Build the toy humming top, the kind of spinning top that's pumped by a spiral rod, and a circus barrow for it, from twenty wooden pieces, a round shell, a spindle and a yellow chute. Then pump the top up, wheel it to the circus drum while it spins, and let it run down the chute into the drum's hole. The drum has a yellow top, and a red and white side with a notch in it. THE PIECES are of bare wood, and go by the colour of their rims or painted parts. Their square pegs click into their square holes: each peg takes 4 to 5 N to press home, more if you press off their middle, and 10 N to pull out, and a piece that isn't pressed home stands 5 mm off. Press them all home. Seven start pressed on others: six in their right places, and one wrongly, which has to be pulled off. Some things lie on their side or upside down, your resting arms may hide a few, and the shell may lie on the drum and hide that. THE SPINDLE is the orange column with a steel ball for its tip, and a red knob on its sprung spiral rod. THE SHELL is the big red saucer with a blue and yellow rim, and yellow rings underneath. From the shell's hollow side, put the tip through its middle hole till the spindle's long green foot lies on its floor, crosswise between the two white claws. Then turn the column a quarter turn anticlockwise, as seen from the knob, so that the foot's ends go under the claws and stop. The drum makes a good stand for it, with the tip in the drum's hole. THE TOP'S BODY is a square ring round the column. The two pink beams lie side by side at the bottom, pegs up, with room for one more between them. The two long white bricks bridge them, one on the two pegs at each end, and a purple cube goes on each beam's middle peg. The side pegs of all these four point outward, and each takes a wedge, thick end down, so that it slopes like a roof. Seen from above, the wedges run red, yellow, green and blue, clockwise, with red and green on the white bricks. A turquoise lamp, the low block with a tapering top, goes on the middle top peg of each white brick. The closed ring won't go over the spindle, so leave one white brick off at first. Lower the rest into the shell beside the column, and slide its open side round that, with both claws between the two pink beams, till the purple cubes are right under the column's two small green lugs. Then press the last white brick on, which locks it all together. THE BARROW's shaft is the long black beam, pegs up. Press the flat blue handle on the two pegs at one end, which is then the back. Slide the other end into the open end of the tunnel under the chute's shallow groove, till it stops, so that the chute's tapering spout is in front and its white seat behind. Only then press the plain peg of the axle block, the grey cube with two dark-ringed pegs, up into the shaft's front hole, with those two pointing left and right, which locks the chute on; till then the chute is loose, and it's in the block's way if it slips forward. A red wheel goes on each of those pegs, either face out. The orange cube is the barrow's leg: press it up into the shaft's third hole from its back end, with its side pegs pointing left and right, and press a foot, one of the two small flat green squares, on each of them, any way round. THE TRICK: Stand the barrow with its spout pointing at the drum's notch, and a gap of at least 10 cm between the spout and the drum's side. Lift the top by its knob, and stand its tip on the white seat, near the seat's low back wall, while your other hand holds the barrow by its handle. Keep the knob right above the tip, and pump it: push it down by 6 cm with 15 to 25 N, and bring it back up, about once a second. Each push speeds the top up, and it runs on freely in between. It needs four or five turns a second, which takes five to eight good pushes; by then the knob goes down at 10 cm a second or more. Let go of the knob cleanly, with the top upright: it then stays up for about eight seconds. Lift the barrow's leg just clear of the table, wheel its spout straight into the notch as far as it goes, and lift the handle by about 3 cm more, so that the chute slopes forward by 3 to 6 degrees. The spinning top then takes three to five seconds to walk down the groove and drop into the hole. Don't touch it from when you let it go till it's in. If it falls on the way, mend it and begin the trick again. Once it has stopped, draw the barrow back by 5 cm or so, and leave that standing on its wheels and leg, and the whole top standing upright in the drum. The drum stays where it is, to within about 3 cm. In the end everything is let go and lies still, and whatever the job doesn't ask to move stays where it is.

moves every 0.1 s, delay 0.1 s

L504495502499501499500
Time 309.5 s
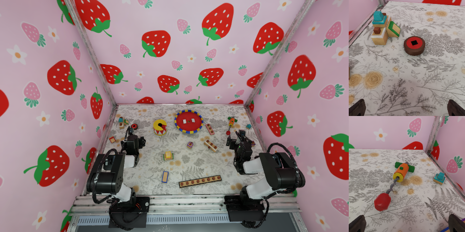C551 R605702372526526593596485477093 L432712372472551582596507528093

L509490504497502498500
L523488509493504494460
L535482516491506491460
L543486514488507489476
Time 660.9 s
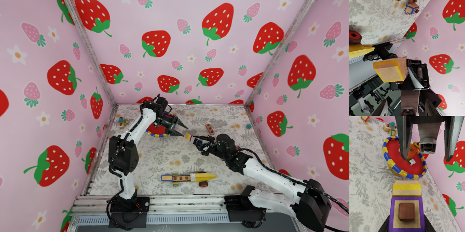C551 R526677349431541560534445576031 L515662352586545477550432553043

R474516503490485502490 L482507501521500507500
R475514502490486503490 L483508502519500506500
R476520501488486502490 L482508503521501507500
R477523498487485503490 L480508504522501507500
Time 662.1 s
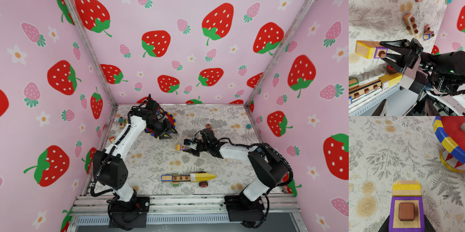C551 R515707351419555519509481598031 L500668351573568500567428517043

R491530489484488506490 L478506509522501510500
R492527490486489506490 L480505509520500510500
R494526490489491505490 L476506510522501511500
R495524491493493505490 L473507511524501513500
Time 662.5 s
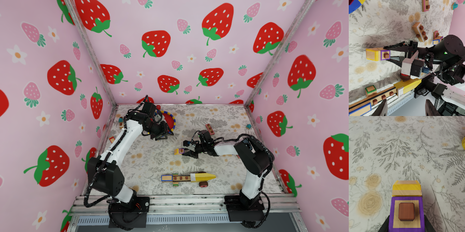C551 R514719349417555505503495600031 L495670351567574510574433505043

R495518493496495504490 L468508511526501516500
R496516493497496503490 L466507512527501517500
R497509492497496503490 L465506513528501518500
R498506491496496502490 L464506514527501519500
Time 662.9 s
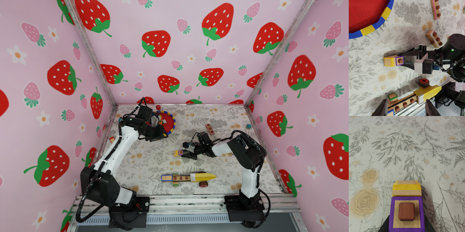C551 R513724350415552504501495600031 L485673351554580525584446489043

R500506489495496501490 L463506514527501520500
R500506488494496501490 L462505514526500521500
R501507488494496500490 L461505513526500522500
R501507488494496500490 L463504513524499521500
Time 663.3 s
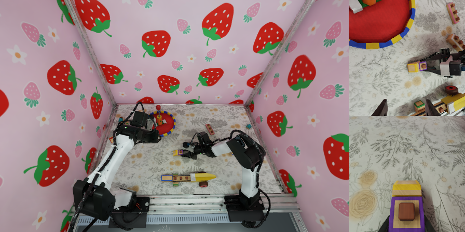C551 R512724350414551503501495600031 L475677351539583540592467479043

R501507490494497500490 L471501514520499516500
R502506492495498499490 L475500514518499514500
R502504494496499499490 L478500514516499512500
R502503496 L479501512515498512500
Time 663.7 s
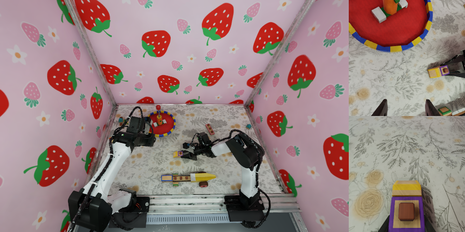C551 R512724348414550499498499600031 L468679351529582549595483474043

R501503498 L481499512514498510500
R501503499 L485497512512498507500
R501503499 L488497511511498506500
R501503499 L489499511510498505500
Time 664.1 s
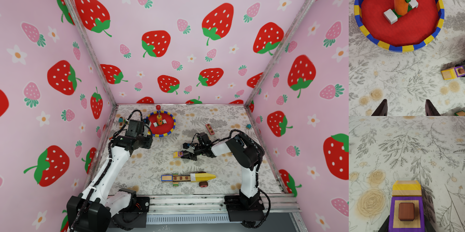C551 R512724348414550498498499600031 L464680351522581554596492473043

R501503499 L490501510510498505500
R501503499 L490502509510498504500
R501503499 L491499510509498503500
R501503499 L492496510509497502500
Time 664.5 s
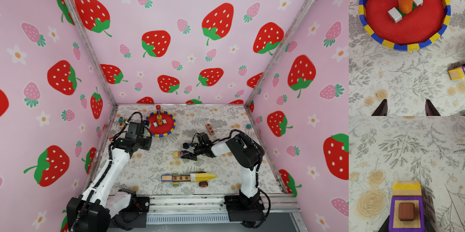C551 R512724348414550498498500600031 L462683351519581555596496472043

R501503499 L494494511509497502500
R501503499 L495494510508498501500
R502503499 L496495510507498501500
R502503500 L497495509507498500500
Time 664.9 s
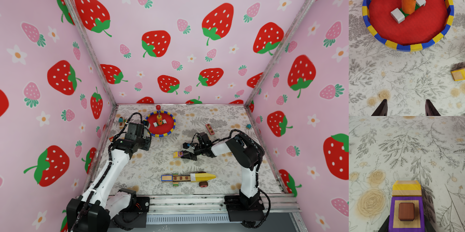C551 R512724348414550498498500600031 L462683352518580557596498472043

R502503500 L497495508506498500500
R501503499 L498495507505498500500
R501503499 L499495506504499500500
R501503499 L499498503
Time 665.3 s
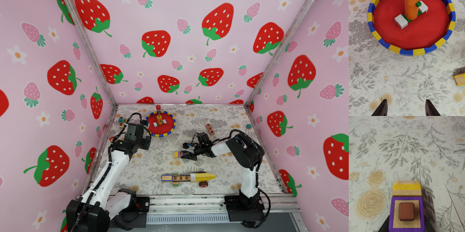C551 R512724348414550498498500600031 L461682354517577561596500474043

R502503500
R502502500
R501502499
R501502499
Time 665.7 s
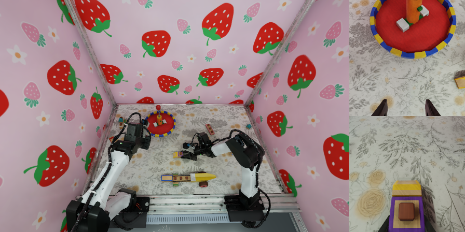C551 R512724348414550498498500600031 L461681354517576562597500474043

R501502499500500499514
R502502500500501499514
R501502500500501499513
R499498502
R499498503
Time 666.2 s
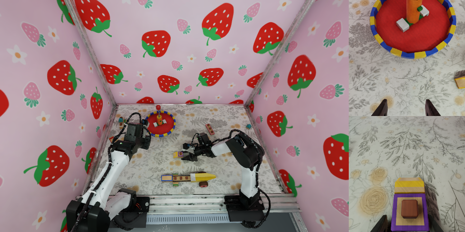C551 R513725347414551497497502600043 L461681354517576562597500474043

R500498503
R500499503
R499498503
R508493503
R517488503
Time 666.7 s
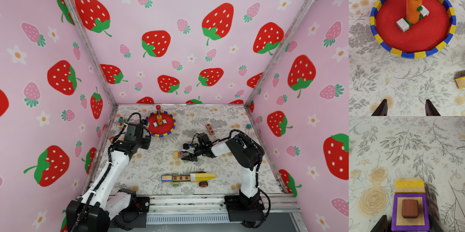C551 R513725347414551498498501600043 L461681354517576562597500474043

R522485502
R523482501
R515476501501497501500
R508471501502496501500
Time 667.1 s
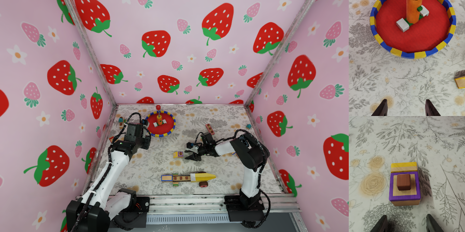C551 R521725347417556500502504600043 L461681354517576562597500474043

R498466504503496497506
R490462510504496493506
R482460513505496489500
R478463508505495485500
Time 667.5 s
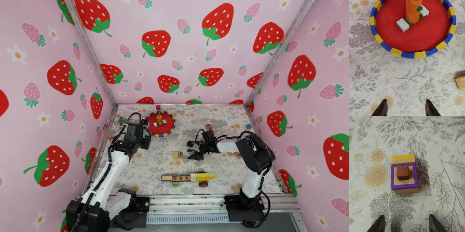C551 R522721349424565499503506600049 L461681354517576562597500474043

R479469500504495482500
R481472497504496481500
R484476496504497483500
R486480497504497486500
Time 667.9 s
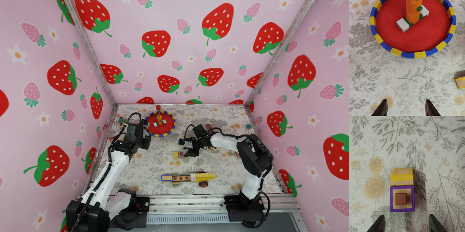C551 R516717349439579497501504600049 L461681354517576562597500474043

R489484498503498490500
R489489500502499494500
R488493501
R486495502501499501500
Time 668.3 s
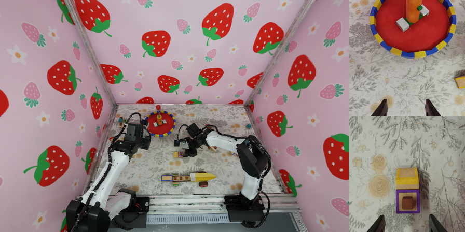C551 R516716347453588498500502600049 L461682354517577562597500474043

R482493503502498503500
R480490505503497505500
R480486506503497507500
R482484506503498508500
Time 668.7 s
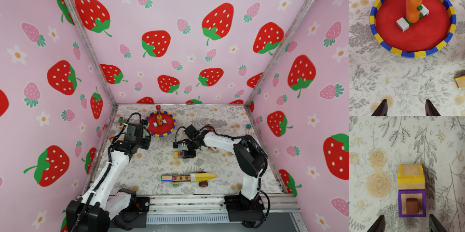C551 R516719346457590498500502600049 L461682354517577562597500474043

R482483506503498508500
R482483506503498508500
R482483506503497508500
R483484505502497508500
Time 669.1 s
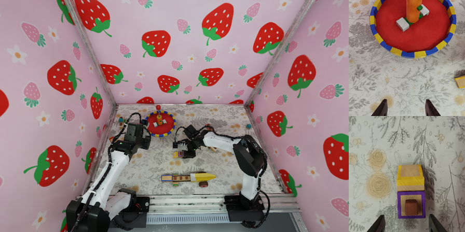C551 R515718347457590499500502600049 L461682354517577562597500474043

R487488503501498507500
R491493500500498505500
R496496499500498503500
R498498499
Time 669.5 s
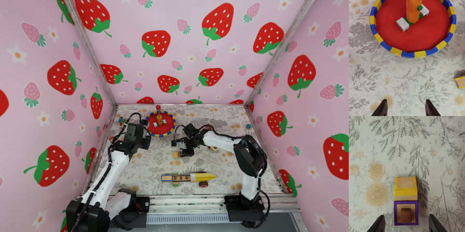C551 R511715348452588499499500600049 L461682354517577562597500474043

hold
hold
hold
hold
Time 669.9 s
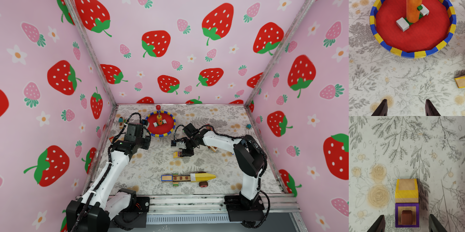C551 R511715348451587499498500600049 L461682354517577562597500474043

R495506500
R490511500500500501500
R490512500
R491516501
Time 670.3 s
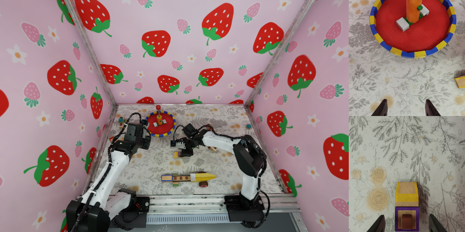C551 R509716347450587499496499600049 L461682354517577562597500474043

R493516501
R494515501
R494514500
R496512501
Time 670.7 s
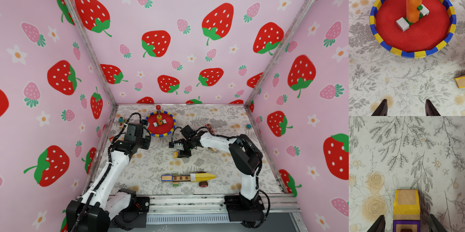C551 R507719348450586499496499600049 L461682354517577562597500474043

R496513500
R497513501
R496513500
R498511500
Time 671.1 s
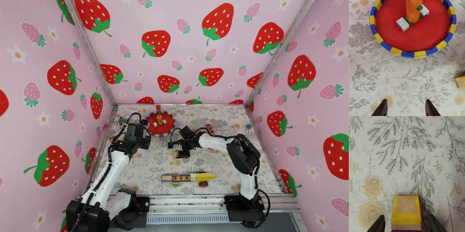C551 R505721347449586499496499600049 L461682354517577562597500474043

R499509501
R501507501
R501507501499503499500
R502507501499502499500
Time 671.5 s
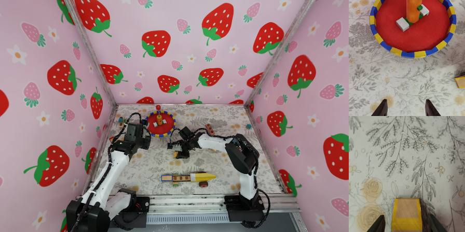C551 R504722348449586499496499600049 L461682354517577562597500474043

R502507500499502498500
R503507499498502498500
R503506499
R502504500
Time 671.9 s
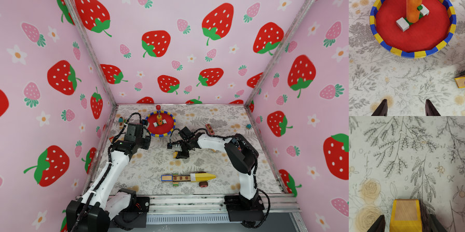C551 R504723348449586499497500600049 L461682354517577562597500474043

R502502500
R502502500
R502501500
R502501500
R502501500
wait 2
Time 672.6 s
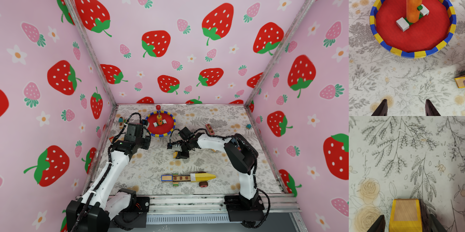C551 R505723348450586499498500600049 L461682354517577562597500474043

R501501500500500500460
R501501499500500500460
R501501499500500500469
R501500500500500500470
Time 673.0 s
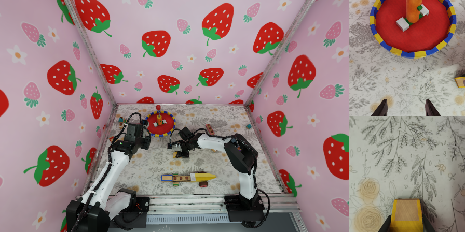C551 R505724348450586499498500600030 L461682354517577562597500474043

R501500500500500500470
R501500500500500500470
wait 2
R500493499
R500486499
R502481504499504498490
R504475509497508497490
R507473517496515496490
